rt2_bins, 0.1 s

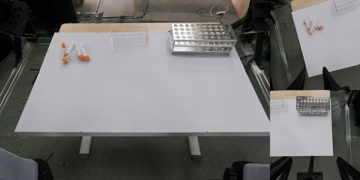R 275 -273 313, 48 -1 -88, -1 -100 0, 95. L 334 280 260, 43 -6 -90, -26 -96 -6, 36. Camera -60 9 559, 59 0 -81, 0 -100 0

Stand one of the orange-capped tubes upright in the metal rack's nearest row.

0 128 128 128 128 128 128 0 136 129 122 130 128 119 158
